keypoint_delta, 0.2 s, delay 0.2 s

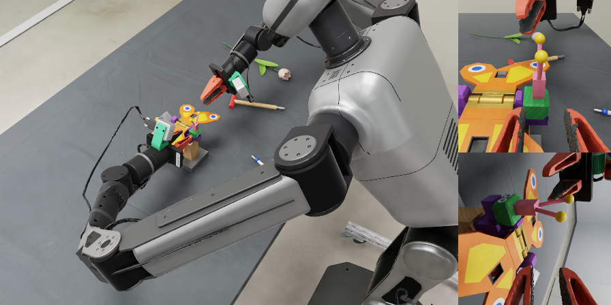R -68 792 919, -63 38 -67, -34 -92 -20, 17. L -121 825 805, 56 18 81, 82 0 -57, 25. Camera 983, 0 74 67, 100 0 0

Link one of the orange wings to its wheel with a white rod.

R500500500502504501499496499 L497497497502502498494502503
